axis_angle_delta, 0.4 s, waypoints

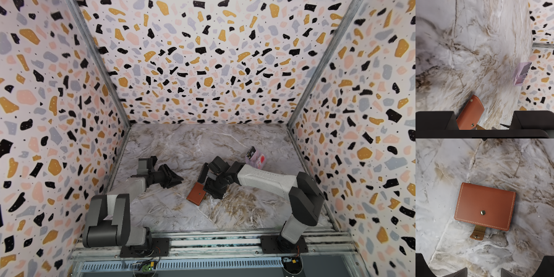R 212 -14 71, 9 42 -90, 95 -30 -5, 45. L 270 166 93, 43 -71 -55, 30 -47 83, 21. Camera -133 61 883, 66 -4 -75, -3 -100 3

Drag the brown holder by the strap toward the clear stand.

right position: -0.7 4.3 -2.1; rotation: 0.19 -0.31 -0.93 12.8; gripper: 4.6
left position: 0.0 0.0 0.0; rotation: -0.03 1.00 0.00 0.1; gripper: 2.2
